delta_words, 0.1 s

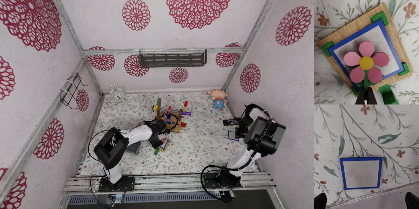R 545 826 443, 1 100 6, 28 -6 96, 96. L -12 855 365, 14 99 9, 53 1 -85, 4. Camera 891, -1 77 64, 100 1 0

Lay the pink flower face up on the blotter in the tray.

R right 6 down 5 near 8 tipnear 4 open 1 L tipaway 0 close 4
